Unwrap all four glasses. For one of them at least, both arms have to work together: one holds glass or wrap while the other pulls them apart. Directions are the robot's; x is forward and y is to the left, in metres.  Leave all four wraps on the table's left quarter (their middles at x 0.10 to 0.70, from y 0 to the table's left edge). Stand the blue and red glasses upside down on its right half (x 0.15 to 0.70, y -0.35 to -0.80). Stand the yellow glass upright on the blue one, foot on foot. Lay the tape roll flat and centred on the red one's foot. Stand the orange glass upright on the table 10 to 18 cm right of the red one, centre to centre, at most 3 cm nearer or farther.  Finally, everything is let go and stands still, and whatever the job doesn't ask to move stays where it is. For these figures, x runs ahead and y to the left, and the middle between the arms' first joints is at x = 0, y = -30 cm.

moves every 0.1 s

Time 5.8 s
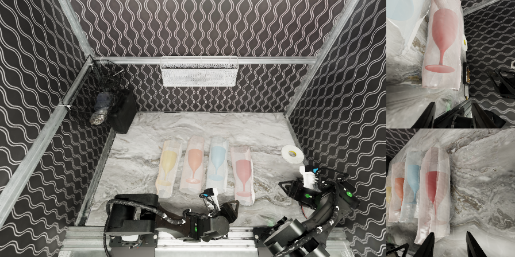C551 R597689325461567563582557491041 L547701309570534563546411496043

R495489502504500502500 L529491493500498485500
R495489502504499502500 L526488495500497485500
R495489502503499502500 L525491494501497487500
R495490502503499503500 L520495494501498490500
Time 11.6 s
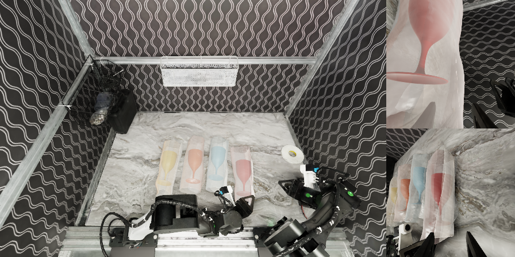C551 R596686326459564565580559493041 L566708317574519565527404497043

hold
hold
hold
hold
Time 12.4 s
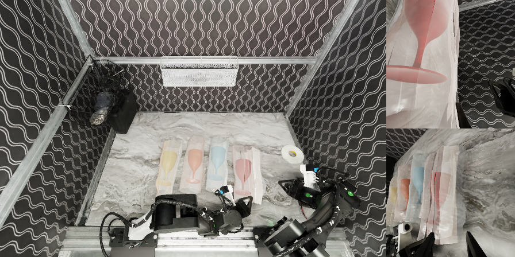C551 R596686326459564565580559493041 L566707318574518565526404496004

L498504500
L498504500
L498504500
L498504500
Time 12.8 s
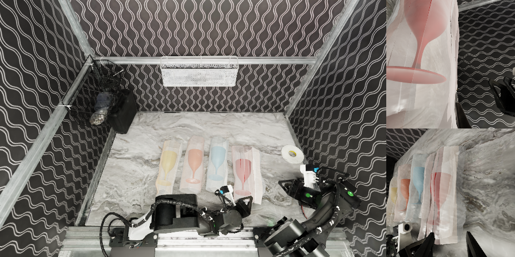C551 R596686326459564565580559493041 L566707318574518565527404496004

L497492506498497497498
L495481512498495493498
L492469514497495488498
L488456515497494483498
L485446511497495482498
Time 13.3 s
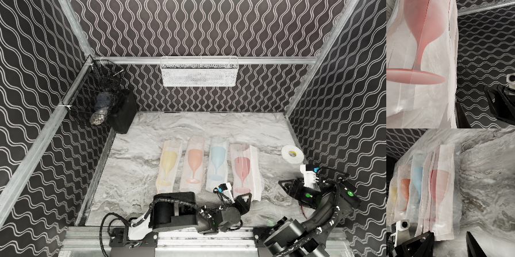C551 R596686326459564565580559493041 L565703321573515566521402499004

L483440506498497481498
L483438504499498484498
L483439505499498487498
L480441507500498493498
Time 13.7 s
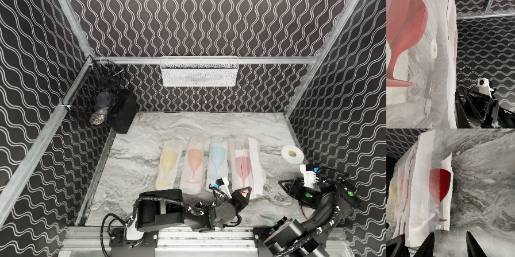C551 R596686326459564565580559493041 L561687322573506568508400500003

L477444507500498499498
L470447511500498508498
L465450513500499516498
L456457517500497523498
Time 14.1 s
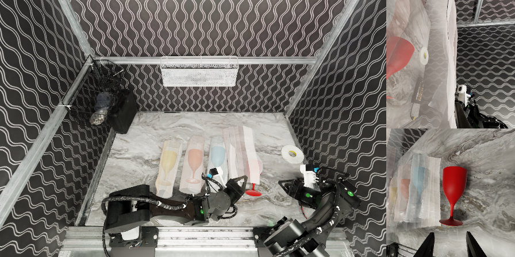C551 R596686326459564565580559493041 L552668327570508571510401500003

L452463518500496528498
L452480514499494528498
L452496512497493527498
L451508510496492525498
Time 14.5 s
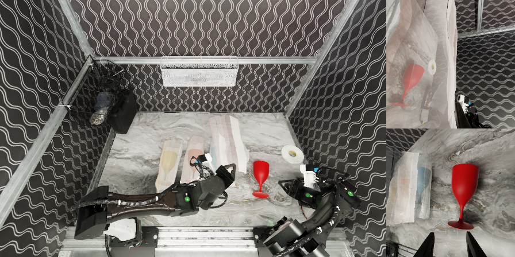C551 R596686326459564565580559493041 L539658332563522574529404503003

L463509508498493519498
L460503508498491515498
L457496509499489512498
L449492512499486511498
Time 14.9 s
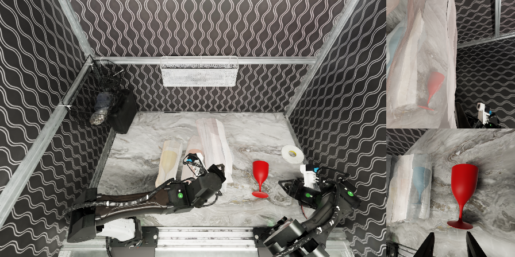C551 R596686326459564565580559493041 L529662334553535577545411509003

L458488510500488507498
L457489510500488507498
L454492511499487508498
L447493513499485509498
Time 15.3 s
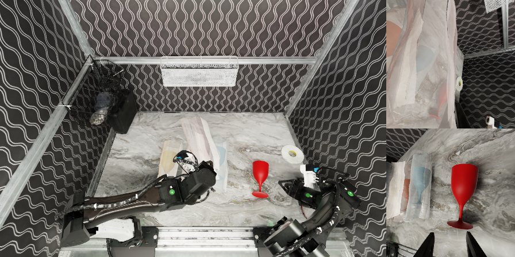C551 R596686326459564565580559493041 L517661338541541582552416516003

L457490509500487506498
L456490508500487507498
L454492509499487508498
L446492512499485510498
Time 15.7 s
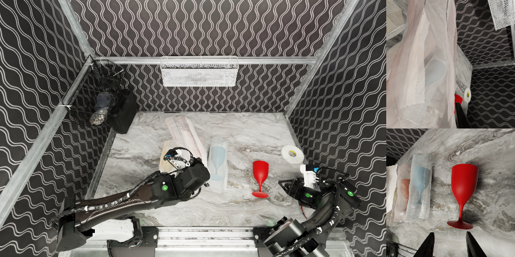C551 R596686326459564565580559493041 L506661341527545585556421524003

L456491508500488507498
L456491507500488507498
L454492507500487508498
L447491510500485510498
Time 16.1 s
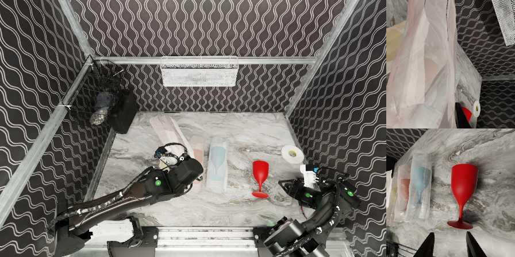C551 R596686326459564565580559493041 L494661345514549586559426533003

L457490506501488508498
L457491506501487507498
L454493508500486507498
L447493511500483507498
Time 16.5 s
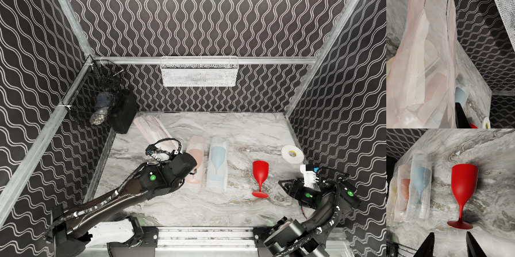C551 R596686326459564565580559493041 L482662348499552585559432542003

L459491506501488505498
L460492505502487504498
L458494507502485504498
L453496510501483504498
